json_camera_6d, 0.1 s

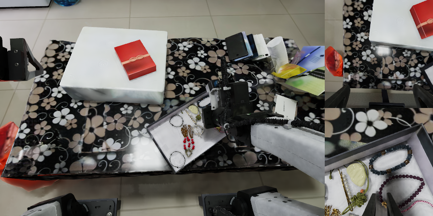R 168 18 593, -12 -9 99, 98 -17 11, 16. L -292 -73 316, -5 0 100, 100 -7 5, 94. Camera 566, 2 -46 -89
{"right": {"position": [0.168, 0.018, 0.593], "rotation": [-0.159, -0.981, -0.107, 0.980, -0.170, 0.107], "gripper": 0.016}, "left": {"position": [-0.292, -0.073, 0.316], "rotation": [-0.066, -0.998, 0.001, 0.997, -0.066, 0.045], "gripper": 0.094}}

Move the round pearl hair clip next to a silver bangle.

{"right": {"position": [0.164, 0.003, 0.554], "rotation": [-0.213, -0.975, -0.067, 0.966, -0.220, 0.135], "gripper": 0.016}, "left": {"position": [-0.292, -0.073, 0.316], "rotation": [-0.066, -0.998, 0.001, 0.997, -0.066, 0.045], "gripper": 0.094}}
